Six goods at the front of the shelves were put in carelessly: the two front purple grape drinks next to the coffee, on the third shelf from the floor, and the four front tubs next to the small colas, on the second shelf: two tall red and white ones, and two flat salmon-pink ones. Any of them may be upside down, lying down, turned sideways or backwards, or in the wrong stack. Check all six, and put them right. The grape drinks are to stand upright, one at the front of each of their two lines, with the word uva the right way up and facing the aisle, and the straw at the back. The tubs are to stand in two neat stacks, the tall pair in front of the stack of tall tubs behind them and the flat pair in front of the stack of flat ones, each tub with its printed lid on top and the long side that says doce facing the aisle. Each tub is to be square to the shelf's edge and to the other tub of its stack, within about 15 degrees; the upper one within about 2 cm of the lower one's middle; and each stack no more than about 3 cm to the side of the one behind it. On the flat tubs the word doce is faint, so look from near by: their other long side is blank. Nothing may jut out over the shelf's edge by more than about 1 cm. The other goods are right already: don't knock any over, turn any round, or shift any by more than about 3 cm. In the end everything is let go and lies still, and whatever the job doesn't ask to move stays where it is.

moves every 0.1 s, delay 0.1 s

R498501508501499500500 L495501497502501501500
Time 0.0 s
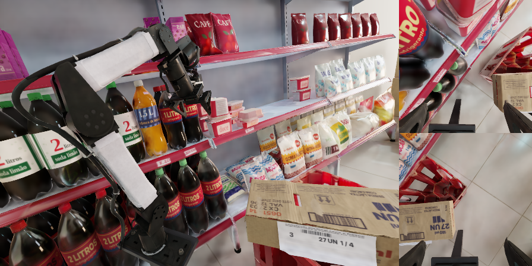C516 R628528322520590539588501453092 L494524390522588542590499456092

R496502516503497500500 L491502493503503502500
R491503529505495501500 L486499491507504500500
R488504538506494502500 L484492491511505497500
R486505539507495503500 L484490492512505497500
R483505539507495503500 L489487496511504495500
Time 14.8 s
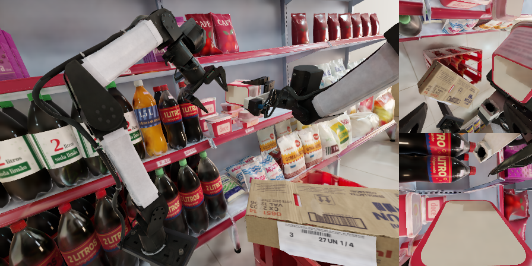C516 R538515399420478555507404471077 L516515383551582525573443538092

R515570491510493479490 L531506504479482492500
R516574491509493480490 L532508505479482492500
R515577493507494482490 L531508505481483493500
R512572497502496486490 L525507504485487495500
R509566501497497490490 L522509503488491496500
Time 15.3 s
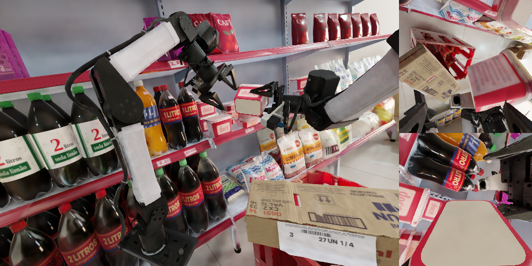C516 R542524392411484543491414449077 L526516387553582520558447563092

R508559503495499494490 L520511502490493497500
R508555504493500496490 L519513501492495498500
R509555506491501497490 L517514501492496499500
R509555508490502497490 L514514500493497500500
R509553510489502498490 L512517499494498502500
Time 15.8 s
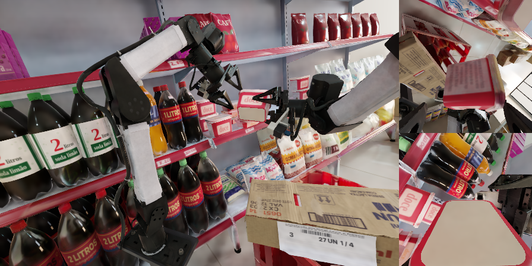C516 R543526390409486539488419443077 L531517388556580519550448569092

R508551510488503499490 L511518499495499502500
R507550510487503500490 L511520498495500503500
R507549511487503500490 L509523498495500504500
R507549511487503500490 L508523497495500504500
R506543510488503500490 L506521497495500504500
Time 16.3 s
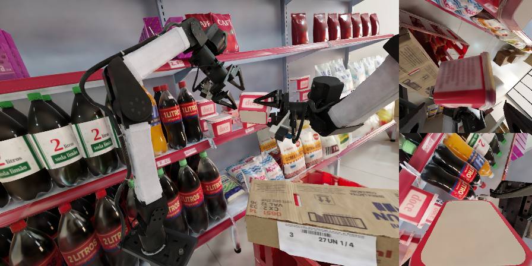C516 R543531391409488539487417446077 L533517389557580519549448570092

R505528507492503501490 L504519497495500504500
R502511504497502501490 L504517497496500504500
R501499502 L504517497496501504500
R500497501 L504517497496501504500
R500498500 L503515498497500503500
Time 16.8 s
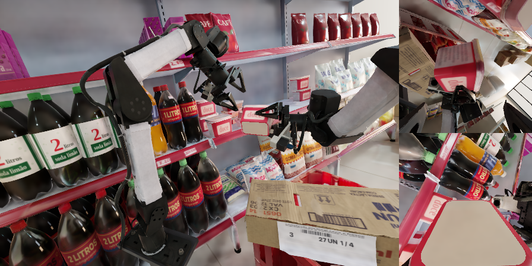C516 R545539393410491542486413452077 L534520389556581518550450571092

R500498500 L503510498498500502500
L501504499
hold
hold
hold
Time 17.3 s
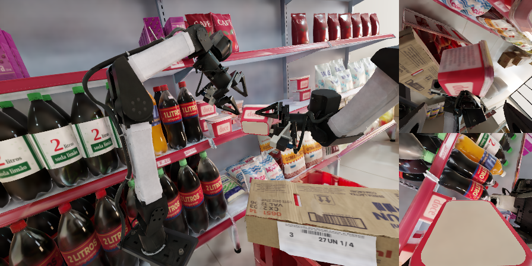C516 R545539392410491542487413452077 L534522388555582516551452571092

L502501501498500501500
L505502502496500502500
L510504503494500503500
L514501504493500501500
L514501503495500499500
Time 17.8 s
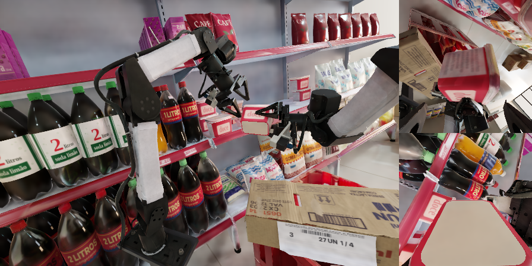C516 R545539392410491542487413452077 L538527390550586510553461575092

L513502502497500498500
L509499501
L507498500
L506500499
L504501498
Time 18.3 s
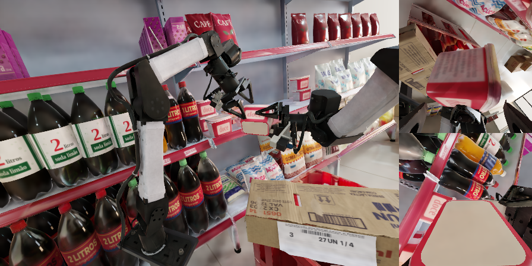C516 R545539393410491542487413452077 L541528391551586509552461576092

L499502494
L497500493
L496497492
L494492491
L493488491502501497500
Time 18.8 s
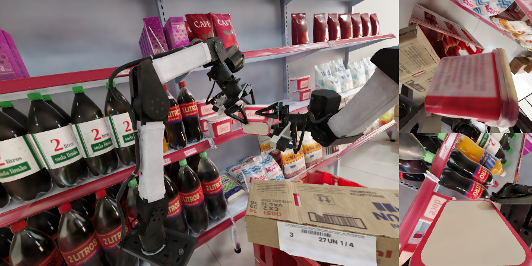C516 R545539392410491542487413452077 L541533389548587507553464577092

L494486492503500497500
L495486494502501497500
L496488495502500497500
R500498501 L496488495502500497500
L495488495502500497500
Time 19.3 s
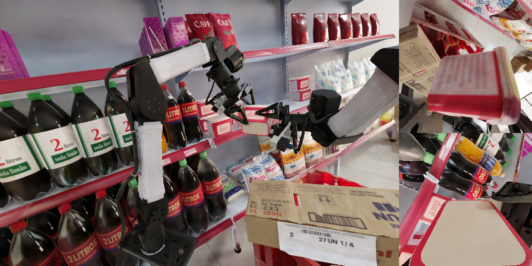C516 R544539392409491541487413452077 L540533389549587507553463576092

R501498501 L496489496502501498500
R501499501 L497492497
R500499501 L499498499
hold
hold
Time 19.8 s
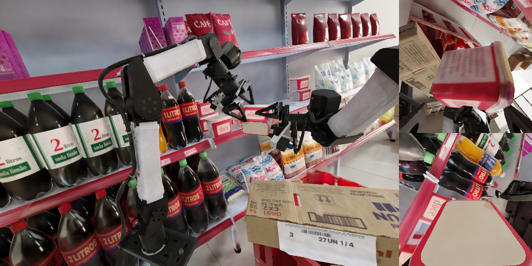C516 R544539392410491542487413452077 L539530388551585509552461576092

L500501500
L501501499500500499500
L503504500501499498500
L504507500502498497500
L503507500
L502507500501498499500
L504509501501498499500
L505511501502497499500
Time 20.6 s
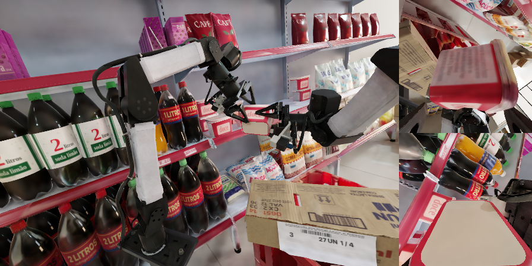C516 R545539393410491542487413452077 L541531388555583511550456575092

L503510501501497499500
L501508502501497500500
L501507502501497500500
L500507502
L500506502
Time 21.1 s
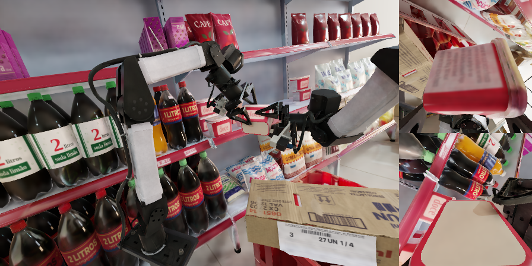C516 R545539393410490542487413452077 L543533388556581514549454574092

L499505502
L499505502
L499505502
L499505502
L499505501
L499504501
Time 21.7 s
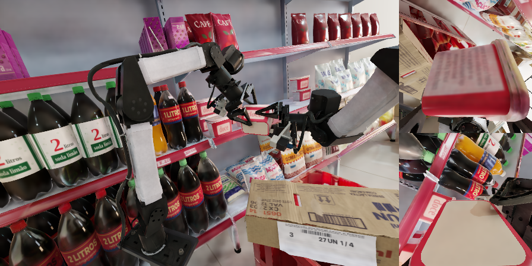C516 R545539392410491542487413452077 L543534388556581515548454575092

L499503501
L499502500
hold
hold
L500501500500500500460
L500501500500500500460
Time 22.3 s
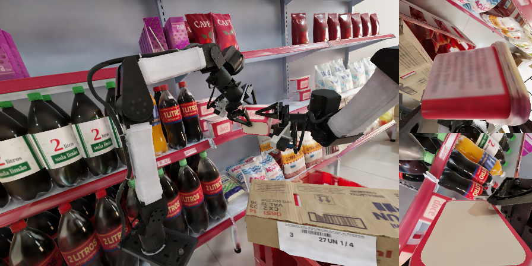C516 R544539392409491541487413452077 L543534389556581516547453575082

R502499502 L499502498499501501469
R502499502 L499502498499501501469
R502499502 L499502499499501500469
R502499502
R501499502 L500502499
R502499502
R502499502
R502499502
R502499502
R502499502
R502499502
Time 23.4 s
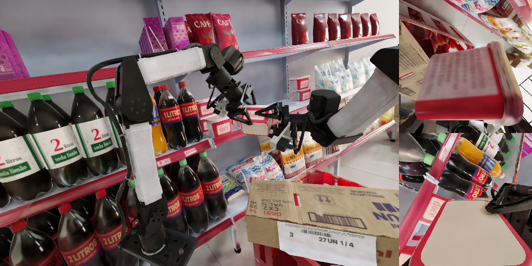C516 R544539392409491541487413452077 L543534389556581516547453575082

R501498502500501500516
R501498501500501500516
R501498501500501500513
R499502495 L502493502
R497503493500496499500 L503493503
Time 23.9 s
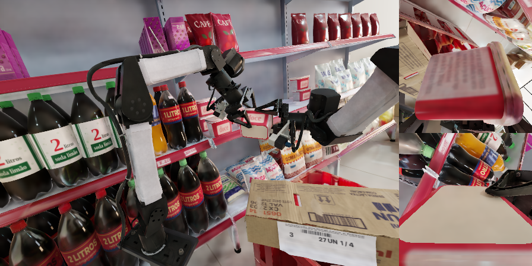C516 R545538394411490545486413452092 L542536387555583513548456576082

R497504493500496499500 L503493503
R502504490499496499500 L502493503
R508505488499496499500 L502493503
R520507483499497499500 L502493504
R531509478498498499500 L501494504
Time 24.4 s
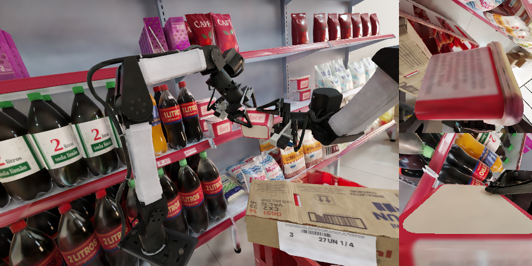C516 R548537393411489543486415449092 L543535386556582512549456575082

R537513475496498500500 L500496505
R535515472494496500500 L499495506503498500490
R525517474491494500500 L500494509506497499490
R518519476489493500500 L501492512508497498490
R507524482485493503500 L505484515514497495490
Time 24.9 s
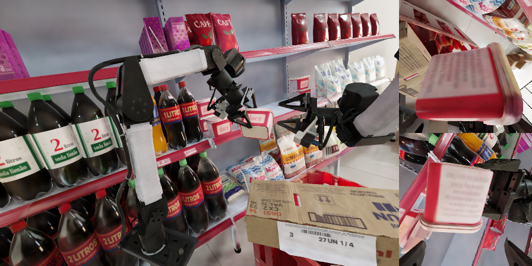C516 R565534387412486546483420443093 L542536389553583517548454574082

R501528487481493505500 L507480518518497493490
R493531495473493508460 L504479520522496493490
R489535502468493510460 L499479517523496494490
R485536506465493512460 L496473514525495494490
R483534508465494513460 L495465513526494493490
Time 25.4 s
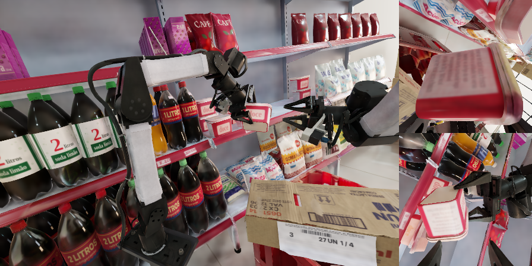C516 R565535386411488544492409459033 L547533401557570543538431562082

R480534512464494514465 L492461513527493492490
R480533515464495514484 L489461514527491493490
R482534516463495514500 L485463513526489494490
R482533515464496514500 L483465512526488495490
R482533515464496513500 L480466510525486495490
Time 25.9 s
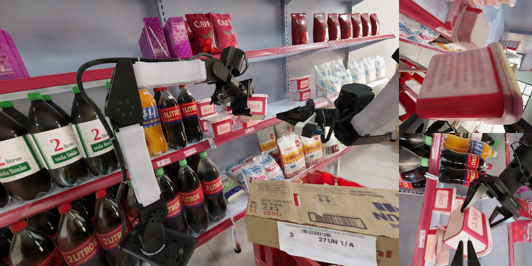C516 R560537391411488545507401489004 L547526409555548569525412541082

R482533514463496513500 L477466508525485495490
R482532514464496513500 L473468506524483494490
R482532514464496513500 L470469504523481494490
R482533514463496514500 L465474501521479495490
R482533513463496514500 L462478498519478496490
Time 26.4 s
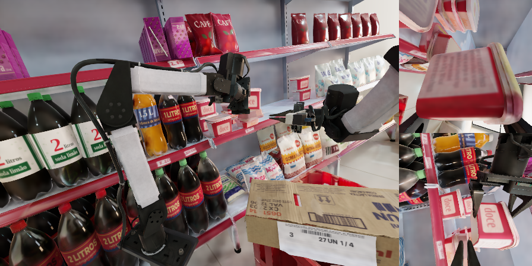C516 R556538395412490546520403517004 L544521413543525587513403521082

R482532512463496513500 L457484495517476496490
R482531512463496513500 L455488492516475496490
R482528511463496513500 L453494494513476497490
R482528511463496513500 L453499496510478498490
R482528511463497513500 L457501507506485499490
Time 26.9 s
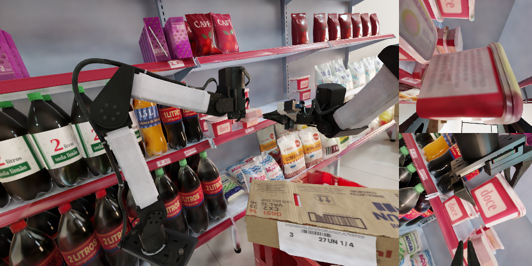C516 R553537399412492547533418547004 L532522414517505598503400505082

R483527510464497513500 L462501517504491500490
R483525510464497513500 L472498518503496499490
R484523510463497513500 L479495515503499498490
R484521509463497514500 L492493504502503499490
R485518507464497514500 L499494498502505499490
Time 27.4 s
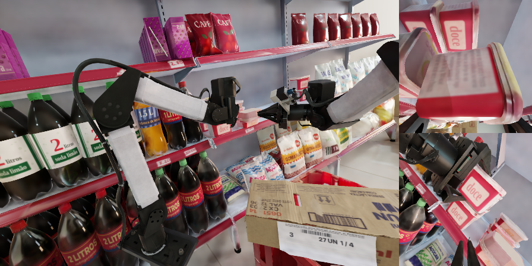C516 R550535403413495549543443570004 L522525421504504600503400503082

R485515506465497514500 L501493496502505499490
R485512506465497514500 L500494496502505499490
R486506504466497514500 L499494496502504499490
R486503503466497514500 L498494496502504499490
R488506501474497510500 L498492496502503499490
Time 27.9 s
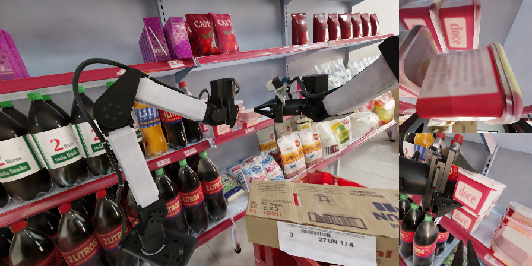C516 R548531406414498551551480584004 L523526421508504600504400503082

R485505501479497508500 L497490497502502499490
R482506501483497507500 L497491498
R480506501485497506500 L498495499
R481509501485497505500
R482514502487497504500 L500502500
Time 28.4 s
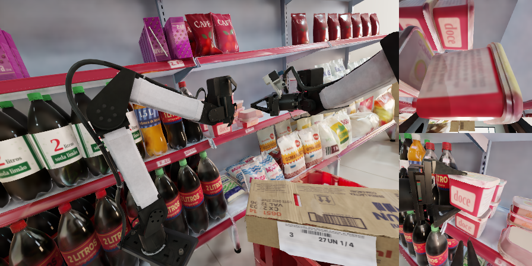C516 R545527408415498552552493585004 L522523420509502600502400501082

R483516502489497503500 L500503500
R482520503490497502500 L500502500
R481523504490497502500
R483526503490496501500
R486529503489496501500
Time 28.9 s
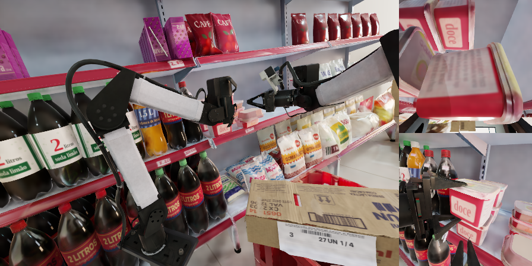C516 R542523408415496552552493585004 L522523420509502600503400502082

R489532503489497501500
R489534503489497501500
R489535503489497501500
R489535502489496500500
R490532502490497500500
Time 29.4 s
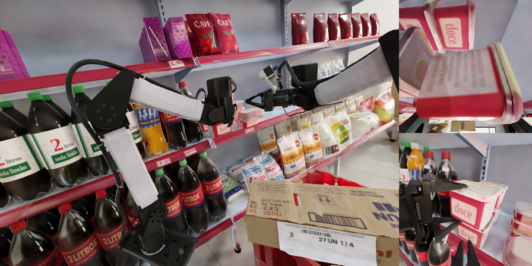C516 R541525409414497552552496586004 L522523420509502600503400502082

R494523500493497500500
R497512499496498500500
R499507498
R499505498
R499505498
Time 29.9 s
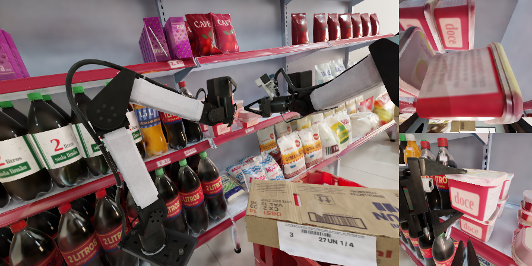C516 R540530410414500551551501586004 L522523420509502600503400502082

R500505498
R500504499
R500503499
hold
hold
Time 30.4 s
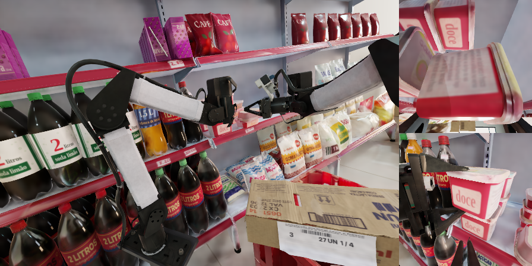C516 R539531409413501550550502587004 L522523420509502600503400502082

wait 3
L500502502
L499504503
R498499501 L497508504
R496499502 L495513506500501500490
R488499506 L496518505
R480499510 L498521503
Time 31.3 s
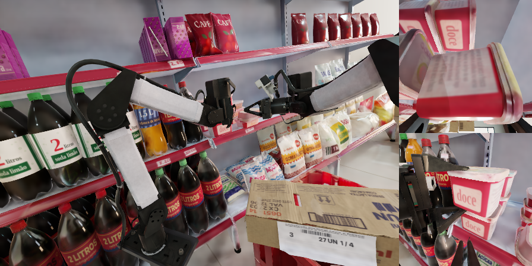C516 R538532409413501549549503587004 L520525421509501600502400501082

R472497514 L501518502
R470489517503501500500 L502517502
R472484519505502501500 L502515502
R474483519505503501500 L502513502
R481485516504503501500 L502511502
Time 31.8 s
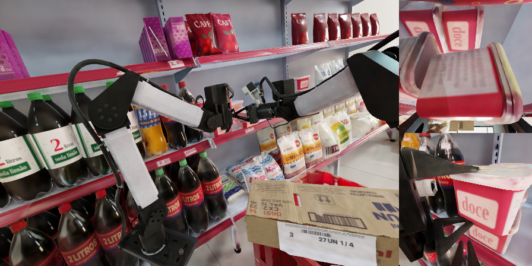C516 R524535413411503546546504589004 L520527421510501599501400501082

R486487514503503501500 L502510502
R494485511503503501500 L502510503
R499485508503504501500 L502510503
R501485506503503501500 L501508502499500501514
R500485505503503501500 L500504501499500501510
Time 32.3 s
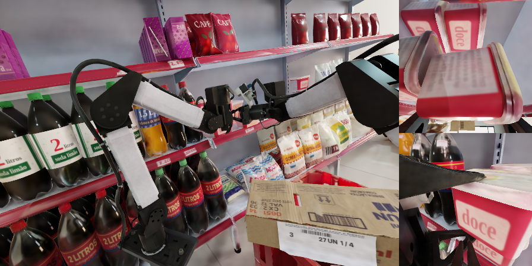C516 R522535415412503547547504588004 L520528422510501599501400501082

R500485505504502501500 L500502501499500501509
R500485505503502501500 L500503501
R500487504503502501500 L501503501
R500493502 L501502501
R499498503 L500502501
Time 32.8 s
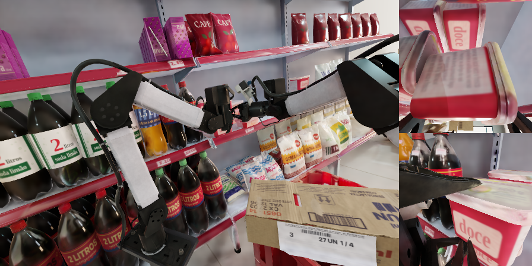C516 R522532417413501549549502587004 L520528422510500599500400500091

R498498504 L500503500
R496498508 L501502501
R495500511 L500502501
R495502510 L501503500
R496503508 L501502500
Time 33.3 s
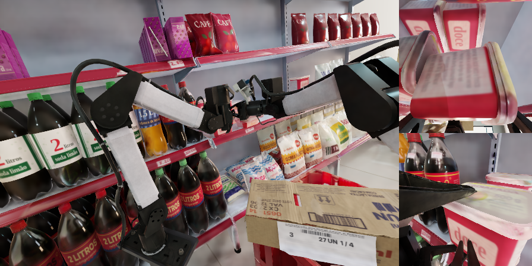C516 R520531420413500549549502587003 L520528422510500599500400500091

R497502507 L500503501
R496502508 L500503501
R496503508 L501503501
R496503508 L501502500
R497503507
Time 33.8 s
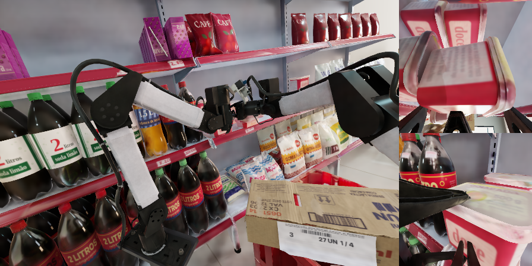C516 R519531423413500548548501587003 L520529422510502599502400501091

R498503505
R499503504
R500503503
R500503502
R500504502
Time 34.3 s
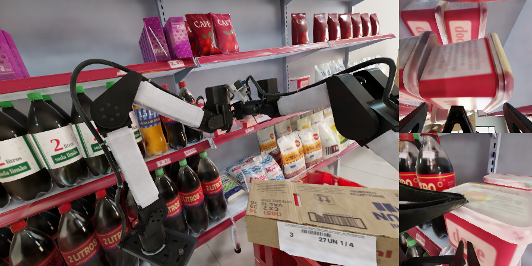C516 R519531423412500548548501588003 L520528422510502599502400501091

R500504502
R500504502
R500503502
R500503502
R500503502
R500503501
R500503501
R500502501
R500502501
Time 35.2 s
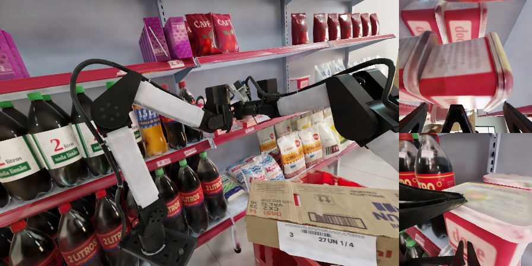C516 R519531424413500549549501587003 L520528422510502599502400501091

hold
hold
hold
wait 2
R500499502
R499499504
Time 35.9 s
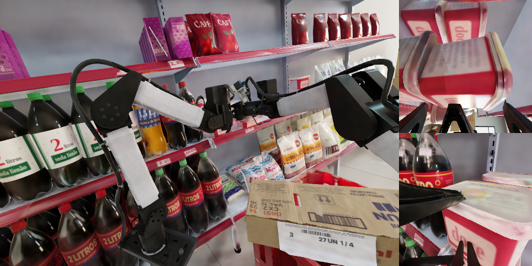C516 R519532424413501549549502587003 L520528422510502599502400501091

R499499506
R499499506
R499499503
R500498501
R500498500
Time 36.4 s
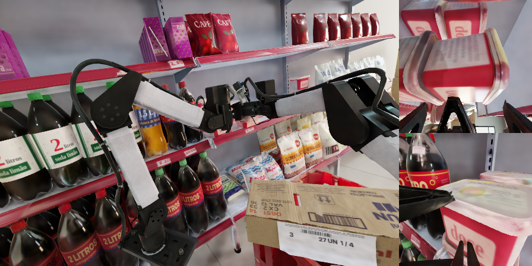C516 R518532426413501549549502587003 L520528422510502599502400501091

R500497500
R500497499
R500497499
R500498499
R500497499
R500497499
R500498499
R500498499
R500498499
R500498499
R500498499
R500498499
R500498499
R500498499
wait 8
R503496496
R506494494
R515492486500500500540
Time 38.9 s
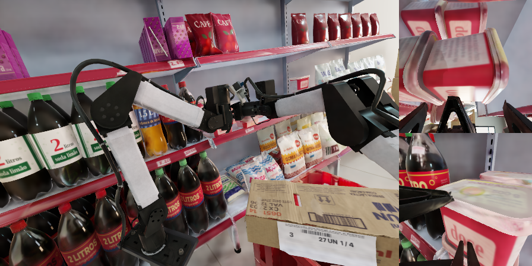C516 R518533426413501549549502587003 L520528422510502599502400501091

R525487479500500499540
R532478475504501497533
R536477476507502495515
R534481479512504490507 L501497498
R530486482516505486500 L501496495
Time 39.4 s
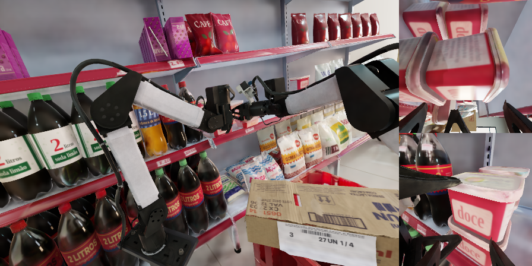C516 R529532419415505552552497586056 L520529422510502600503400502091

R526491485518506483500 L502493488
R526494487520507481500 L502490481
R528495489520508480500 L501490473
R531494490521510479500 L496492470
R531493490521510479500 L494498474
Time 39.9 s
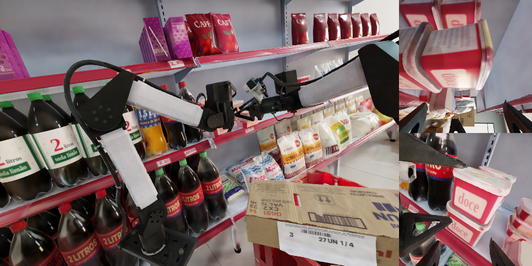C516 R536533415419511558553470580056 L523524415513500599501400500091

R531493489520510479500 L491505480499497502500
R530495491520510479500 L491513489498496504500
R530498492519510479500 L493516494498497505500
R527502497519511479500 L494516497498498504500
R525503502519511479500 L495516497498498505500
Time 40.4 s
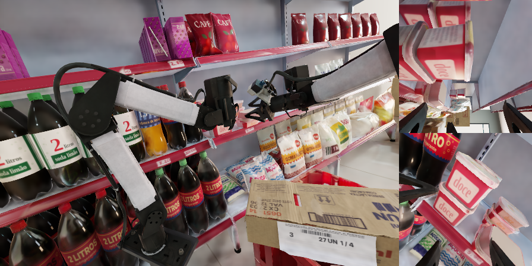C516 R545534413429516569548440564056 L521522410512499599498400499091

R524504505519511479500 L496516497498498504500
R523505507519511479500 L496515497498498504500
R524505507518511479500 L497511497498499503500
R524507507517511479500 L498507498
R524510507517511479500 L499504499
